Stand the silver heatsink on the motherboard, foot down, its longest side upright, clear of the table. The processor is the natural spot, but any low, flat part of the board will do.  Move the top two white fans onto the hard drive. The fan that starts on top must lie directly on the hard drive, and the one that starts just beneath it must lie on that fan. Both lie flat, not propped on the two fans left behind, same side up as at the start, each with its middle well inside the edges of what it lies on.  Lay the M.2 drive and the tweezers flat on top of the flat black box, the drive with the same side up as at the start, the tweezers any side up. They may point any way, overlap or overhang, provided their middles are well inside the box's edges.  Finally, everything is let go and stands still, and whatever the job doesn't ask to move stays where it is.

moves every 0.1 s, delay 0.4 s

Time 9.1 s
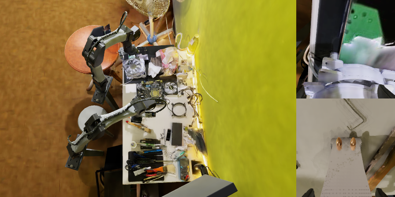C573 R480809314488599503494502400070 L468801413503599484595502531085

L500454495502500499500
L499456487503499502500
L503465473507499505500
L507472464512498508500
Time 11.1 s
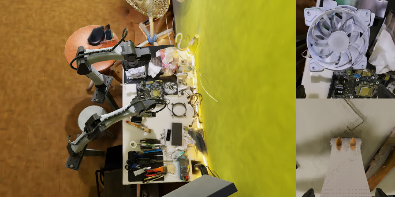C573 R480809314488599503494502400070 L478773385501597523595492530085

L498497502503499500500
L498498502503499500500
L499498502
L499498502
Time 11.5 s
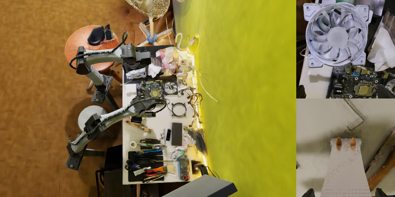C573 R480809314488599503494502400070 L478772382502597526595490530085

L499498502
hold
hold
hold
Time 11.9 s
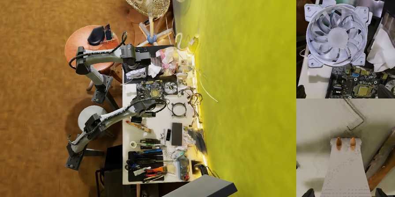C573 R480809314488599503494502400070 L478772382502596528595489531085

hold
hold
R500500500500500500460 L502508494497500501500
R500500500500500500460 L504517488495500502500
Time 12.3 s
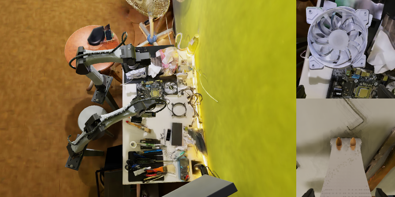C573 R480809314488599503494502400070 L478772383501596529595490531085

R500500500500500500460 L506530481492500503500
R500500501500500500468 L508541477489499504500
R500500500500500500468 L511542476488498504500
R500500500500500500468 L511546483490498503500
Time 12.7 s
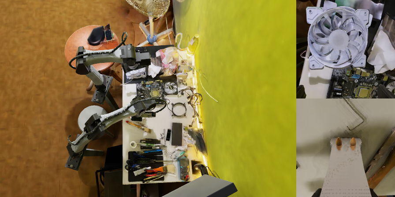C573 R480809314488599503494502400042 L478772382501596529595490530085

L510548488492498501500
L508537493494499500500
L508526499495499498500
L507518506496499497500
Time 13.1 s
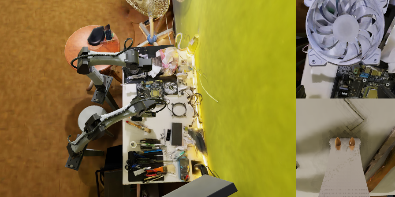C573 R480809314488599503494502400033 L478780378496597524595496531085

R500489500500500497490 L500515511497502499500
R500479500500500495490 L496511514497506500500
R501465500501500492490 L495506513497509499500
R502450499501501488490 L495503512497510499500
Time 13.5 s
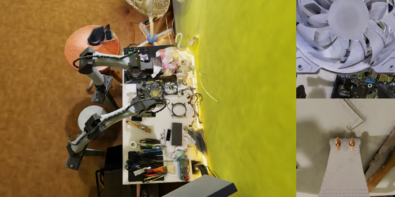C573 R480809314488599503494502400033 L479791376494598519595499532085

R502437500502501485490 L495503511498511499500
R504427503504499481490 L496504511498511499500
R506425507505498478490 L495504512498511500500
R508432509505498478490 L496503511498510500500
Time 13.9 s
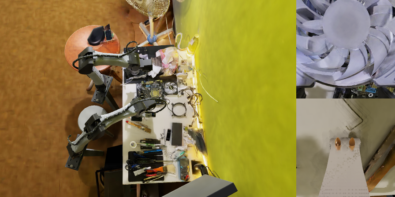C573 R480808313488599502494501400033 L477794381495598519595499530085

R512440513506495476490 L496503512498511500500
R517446517508493473490 L496504513498512499500
R522453522509491470490 L497504510498509499500
R525458525510489468490 L500504505498507499500
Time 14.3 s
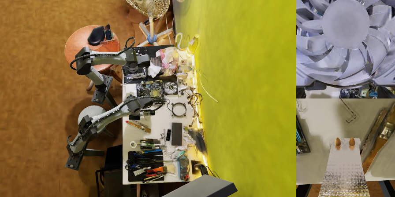C573 R480794314500600503496503400033 L475794385496598519597499523085

R529462529510488466490 L503504500498505499500
R533463532511488464490 L503504499498504499500
R537462535512488463490 L503495498498503499500
R539459537513488461490 L503487496
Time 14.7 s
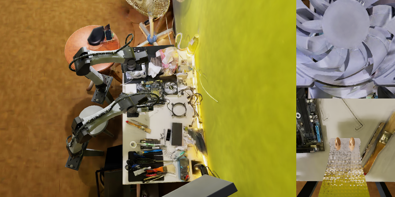C573 R481786317516598508503507400033 L473794389497598519599500516085

R540455537514489461490 L503472495498501498500
R539452536514490461490 L503459494499501497500
R536448532513493465490 L501461494499500497500
R537444534514493463490 L491464501499502493488
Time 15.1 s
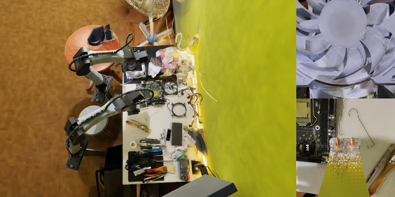C573 R485788323534593515516510402033 L473793389497598518599500513085

R537442536515493461490 L483468509500504489488
R531443530513495467490 L486476509500504490493
R531441532514495465490 L489479512503507489490
R534437534515495462490 L491484514504509489491
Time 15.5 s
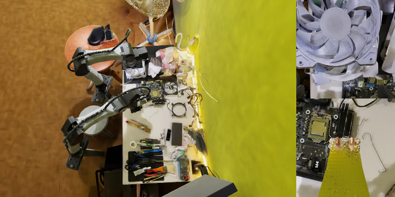C573 R491790329550583523528510405033 L475783389502598520599495512082

R536441537516495459490 L492487516505508489491
R536442539516496458490 L495489513505508490495
R538442541517497457490 L503494507503508493500
R537445541516498457490 L508499504501506496500
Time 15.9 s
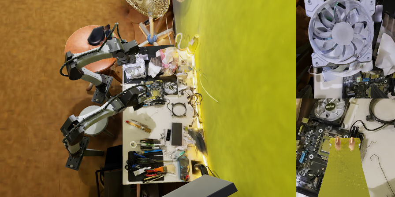C573 R496789335563571531536508407033 L469774393514596523598484510067

R533450538516499459490 L509502502500505497500
R531452535517500459490 L509502501500504498500
R523462526517500466490 L508502501500503498500
R516469517516501472490 L507501501500502498500
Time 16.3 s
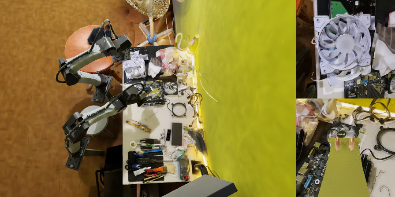C573 R503789344577551539543504410033 L464770397522594527597476506060

R510461511514501477490 L506501501
R508460509514501480490 L505501501
R505468508512501483490 L503501501
R504469507511501485490 L501502500
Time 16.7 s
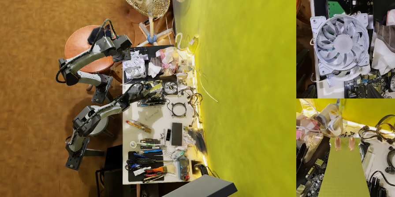C573 R510794352584534543546498411033 L465770397523594527597475503060

R503475506510501487490
R502480506508501489490
R501482506507500490490
R500485505506500491490
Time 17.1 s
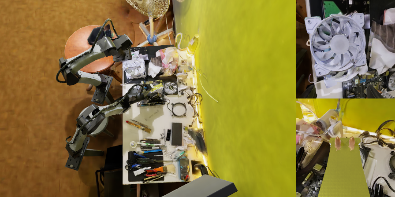C573 R512797353587524544546498411033 L467770397525593526596474502060

R499488505505500492490
R499488505505500493490
R499491505504500494490
R498494504504500495490
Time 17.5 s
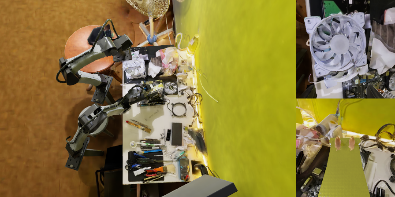C573 R513798353588518544545499411033 L467771397525593526597474502060

R498496504503500495490
R498499504503500496490
R497499504502500497490
R497499504502500497490
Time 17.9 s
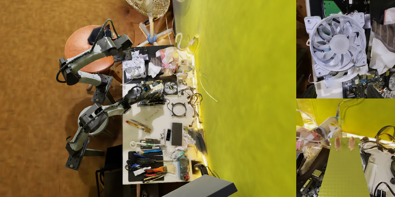C573 R513798353588515544545499411033 L467771397525593526597474502060

R497499504
R497499504
R497498504
R497498504
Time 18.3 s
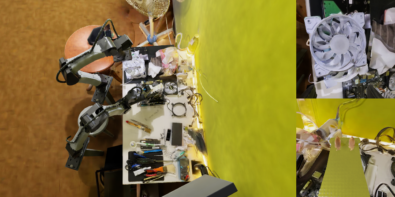C573 R513798353589513544544500410033 L467771397525593526597474502060

R497498504
R497499503
R498499503
R498499503
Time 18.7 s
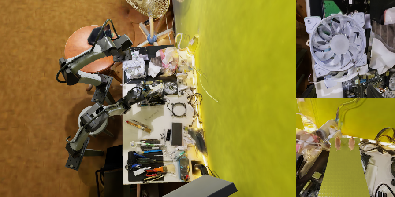C573 R513798353589512544544500410033 L467771397525593526597474502060

R498499502
R499499502
R499499502
hold
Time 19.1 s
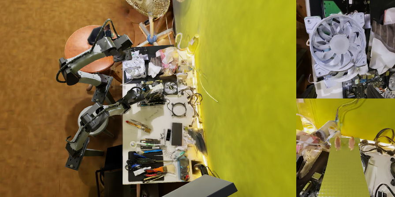C573 R513798354590511543543500410033 L467771397525593526596474502060

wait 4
R500499501500499500530 L498501503496500499500
R500499501500499500530 L495503507493500499500
R500499501500499500526 L490507512486500496500
R502497497 L489510513481502493500
R504496494 L490511513479504487500
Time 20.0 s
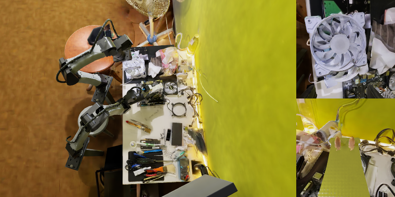C573 R513798354590510543544500410034 L466771397525593526596474502060

R504496494 L492511511480506482500
R504496494 L495510509484508476500
R503496495 L497510508488508473500
R493494493 L500507509494507470500
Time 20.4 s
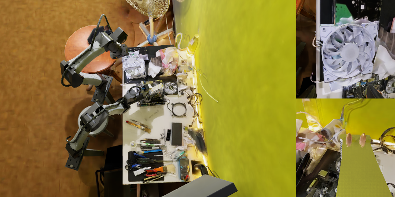C573 R512799356588511546546500411061 L460773404526595517595472514060

R484492488 L502504512499506468500
R473485483 L504501514504505469500
R469466482504503495500 L505499515507505470500
R472453488507502493500 L507497514508505474500
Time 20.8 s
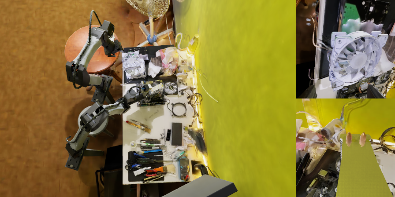C573 R511799355588512546546500411061 L453778409542591503588458524060

R471452488508503495500 L505496515510503475500
R470460483508503500500 L504497515512502475500
R474470482507504502500 L503497513512501478500
R481477481506506509494 L503498514513500477500
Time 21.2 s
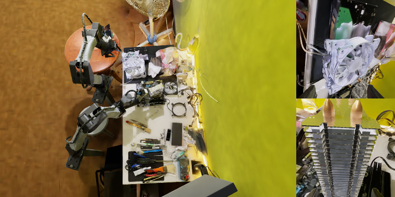C573 R503805348588520544545497411061 L449781412563578503574439527060

R486487481505508515494 L502499516515498475500
R486495476504511521491 L501503516516496472500
R486500474504512524494 L502505516518496471500
R486506471502514526492 L505505516519496470500
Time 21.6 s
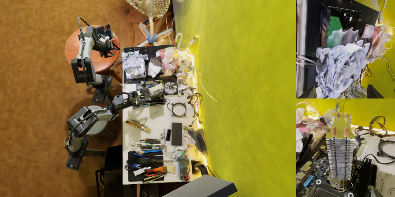C573 R493797343588519543543500410060 L448784416576565510561425523060

R486510469501515526495 L505505516519496470500
R487508469500517525492 L506505515519497470500
R489503469501519524494 L506504515519499471500
R489500468500520522492 L513497510516505476500
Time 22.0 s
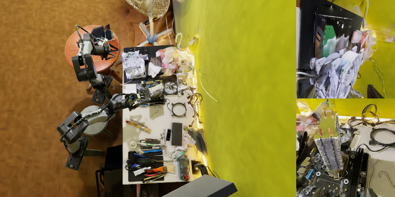C573 R490794338588530537537508407051 L447789417585549519545413521060

R487499467500521521495 L519490506514509482500
R485500465498522520492 L525484501512513487500
R485500465497523520494 L528485496509515489500
R485498465496524518492 L525488494504514490500
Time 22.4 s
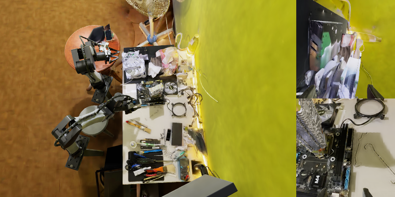C573 R485798329580555524519515403040 L449797419594522526519403515060

R486497466496523516495 L520490495502512491500
R487500471496519513500 L513489499502508492500
R487503473495517511494 L506488503503504493500
R489504476494515509494 L503488504503502493500
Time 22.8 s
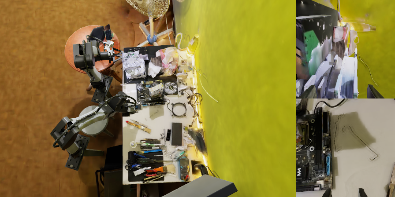C573 R483800322571570510500515401032 L456797419598514516513401505060

R492502480494514508500 L501489504503501493500
R494500482495513506500 L501489503502501493500
R496497484496511504500 L501489502502501493500
R495497484495510504500 L501489502501502493500
